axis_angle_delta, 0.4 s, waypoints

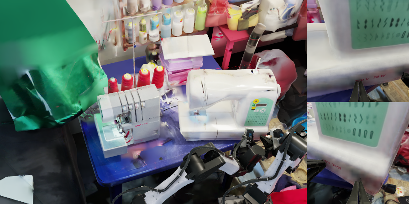R 303 -378 53, 90 39 -18, 40 -92 -1, 0. L 312 -290 56, 93 -27 -24, -27 -96 0, 0. Camera -479 225 1338, 63 -7 -77, -11 -99 0

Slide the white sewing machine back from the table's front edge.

right position: 4.4 -1.8 0.9; rotation: -0.92 -0.16 -0.35 7.4
left position: 4.0 1.4 0.3; rotation: -0.12 -0.22 0.97 4.6
